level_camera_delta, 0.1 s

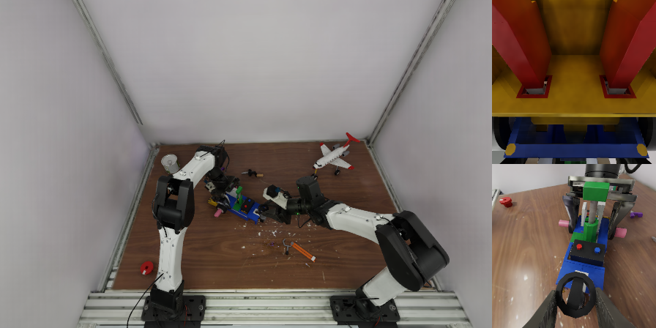R 46 761 409, -85 49 21, 26 4 96, 41. L -83 813 482, 42 87 -26, 52 1 86, 72. Camera 879, -3 77 64, 100 4 0

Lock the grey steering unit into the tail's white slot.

R498498502501500501459 L502499498499501499490
